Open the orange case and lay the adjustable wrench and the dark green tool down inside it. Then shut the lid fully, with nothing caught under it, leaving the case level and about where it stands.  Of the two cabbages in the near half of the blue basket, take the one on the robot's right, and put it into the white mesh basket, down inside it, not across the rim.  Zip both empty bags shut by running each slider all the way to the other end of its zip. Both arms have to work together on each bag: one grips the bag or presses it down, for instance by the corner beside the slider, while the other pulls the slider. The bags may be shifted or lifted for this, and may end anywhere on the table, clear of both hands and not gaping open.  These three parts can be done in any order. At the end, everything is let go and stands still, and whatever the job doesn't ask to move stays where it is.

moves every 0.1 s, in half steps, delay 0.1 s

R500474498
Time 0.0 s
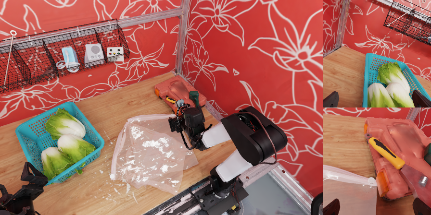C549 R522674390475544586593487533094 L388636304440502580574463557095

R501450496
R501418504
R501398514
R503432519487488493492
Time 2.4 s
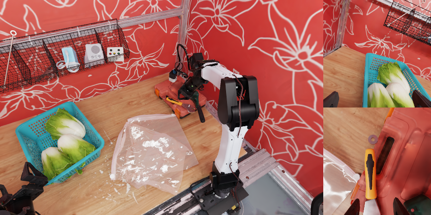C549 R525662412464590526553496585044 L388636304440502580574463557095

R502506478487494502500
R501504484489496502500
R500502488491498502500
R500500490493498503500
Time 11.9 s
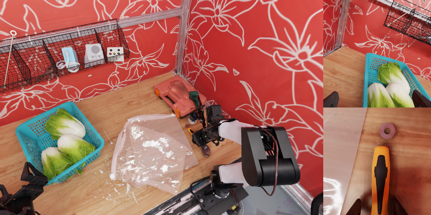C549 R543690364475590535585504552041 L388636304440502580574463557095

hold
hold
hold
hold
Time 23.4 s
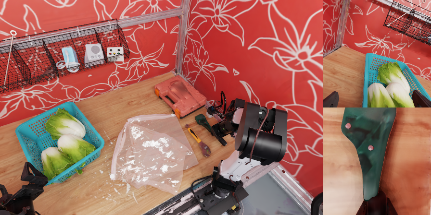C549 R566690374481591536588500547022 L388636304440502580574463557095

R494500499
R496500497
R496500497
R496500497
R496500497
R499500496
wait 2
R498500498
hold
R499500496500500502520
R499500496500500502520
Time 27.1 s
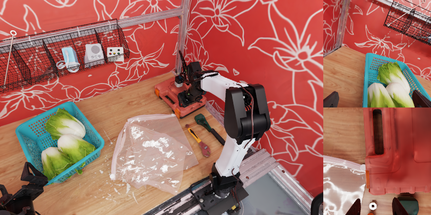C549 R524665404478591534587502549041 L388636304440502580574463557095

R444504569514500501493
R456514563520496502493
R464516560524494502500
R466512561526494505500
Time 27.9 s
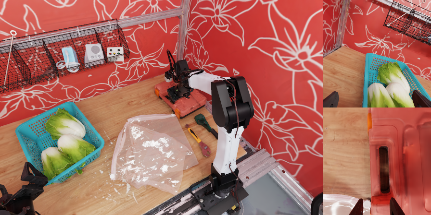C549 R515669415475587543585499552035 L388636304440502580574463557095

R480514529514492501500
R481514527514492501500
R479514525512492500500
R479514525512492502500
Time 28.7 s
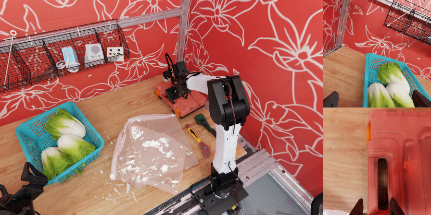C549 R513672420473584547584497554035 L388636304440502580574463557095

R488502508506496501500
R488504508506496501500
R489504506504496501500
R493506505
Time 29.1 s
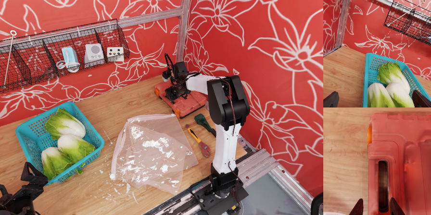C549 R512671421472583549583496555035 L388636304440502580574463557095

R496504501
hold
hold
hold
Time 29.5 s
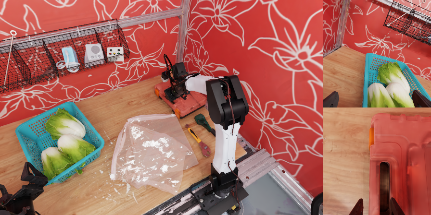C549 R511673421471583549583496556035 L388636304440502580574463557095

hold
R495512507
R489524514
R489524514
R489526516
R488516520
R487512524506504501500
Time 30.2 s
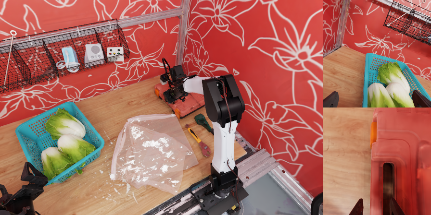C549 R510679422472584547582496557035 L388636304440502580574463557095

R490504521506504501500
R494500519506504501500
R499500518506504501500
R501504516504506501500
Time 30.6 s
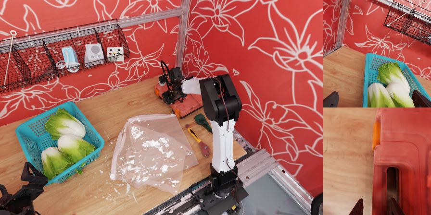C549 R508680423471583548582496557035 L388636304440502580574463557095

R502510513
R504514509
R504514509
R505512505
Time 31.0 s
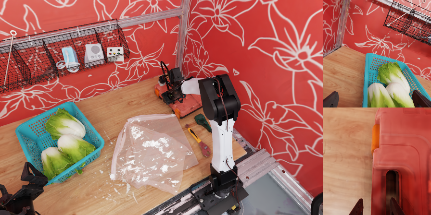C549 R508681424470582549582496557035 L388636304440502580574463557095

R506510503
R506508501
R506508501
R506508501
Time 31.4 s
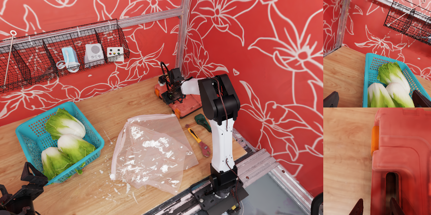C549 R508682424470582549582496557035 L388636304440502580574463557095

R506508501
R506508499
R506506499
R504504499
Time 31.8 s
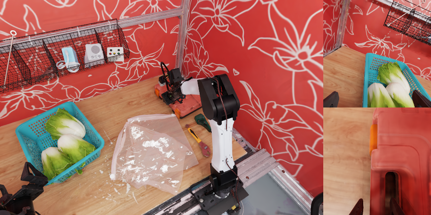C549 R508682424471582549583496556035 L388636304440502580574463557095

hold
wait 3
R502504500
R502502500500500498493
R502502500500500498493
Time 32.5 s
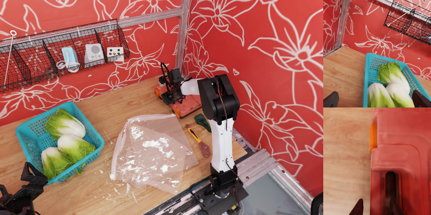C549 R508683424472582549583496555032 L388636304440502580574463557095

R500502500500498500486
R498500500500498500486
R498498500500498502486
R500498502500498500488
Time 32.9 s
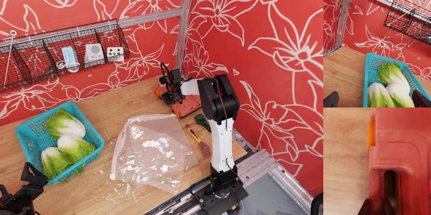C549 R509683424473583549584495555019 L388636304440502580574463557095

R500498502500498500493
R500498502500498500493
R500482502494498509493
R502464502488498518490
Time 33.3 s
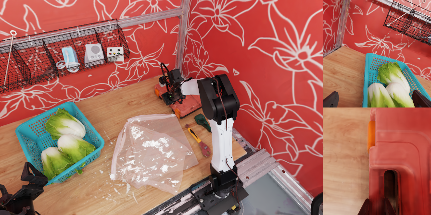C549 R509683424473583549584495555019 L388636304440502580574463557095

R500448502483498527490
R499436504479498535490
R501430504479500537490
R503428507479500539490
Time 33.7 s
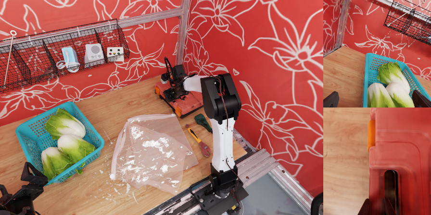C549 R510677425462583541582511556019 L388636304440502580574463557095

R503428507479500539490
R505428507478502541490
R507428507478502541490
R509428506478500541490
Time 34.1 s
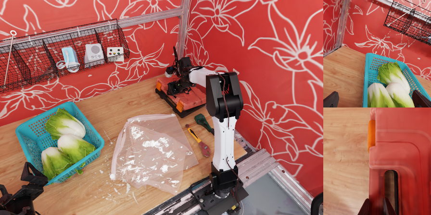C549 R512671427452581534581526553019 L388636304440502580574463557095

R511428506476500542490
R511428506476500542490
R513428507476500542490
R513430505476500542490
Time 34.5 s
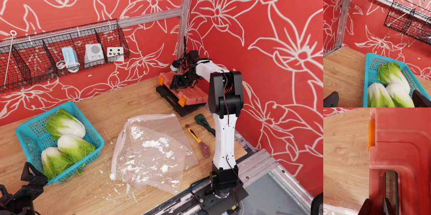C549 R515664430440575527576543549019 L388636304440502580574463557095

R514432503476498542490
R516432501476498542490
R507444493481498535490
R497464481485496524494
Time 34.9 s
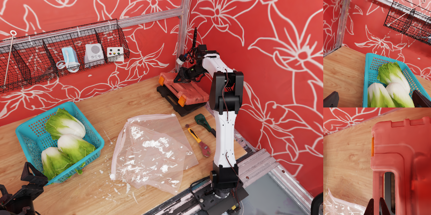C549 R519656435429567523569558544008 L388636304440502580574463557095

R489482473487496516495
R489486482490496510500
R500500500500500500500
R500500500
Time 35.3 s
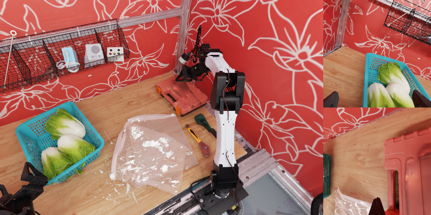C549 R519655433427565520566562541000 L388636304440502580574463557095

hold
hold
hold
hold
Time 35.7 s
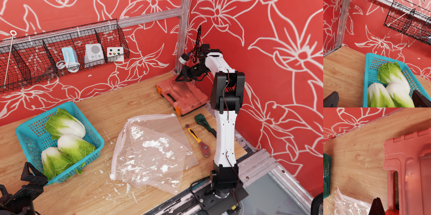C549 R519656433427565521566562542000 L388636304440502580574463557095

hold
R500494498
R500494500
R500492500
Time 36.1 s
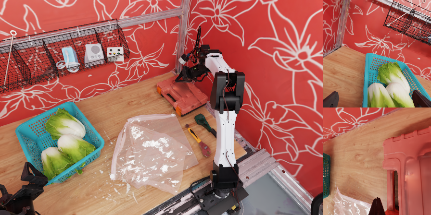C549 R519656433427565520567562542000 L388636304440502580574463557095

R500492500
R495502493506500491507
R490514488514500480507
R485520481522498470509
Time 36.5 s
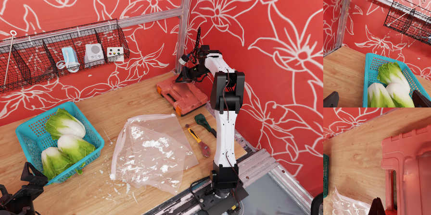C549 R519660432429568520569560541003 L388636304440502580574463557095

R482512486531498465506
R486504497538498462508
R491506504540500461505
R495512507540500459508
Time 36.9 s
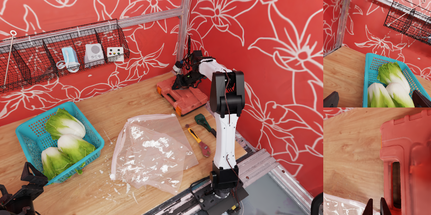C549 R515665426442577525577543548013 L388636304440502580574463557095

R495516507540500459506
R499502514532500469500
R503496519531500473505
R504492521531502475505
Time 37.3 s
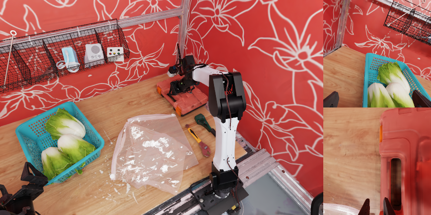C549 R513670424455583533581523553021 L388636304440502580574463557095

R504496511529502475500
R498490510524500480500
R498486512521500484505
R499486514521500484505
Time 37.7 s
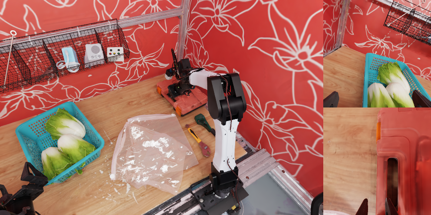C549 R513673423464584540583509554026 L388636304440502580574463557095

R500490508521500484500
R497492506521498484500
R497488507519498485500
R499480514516500491500
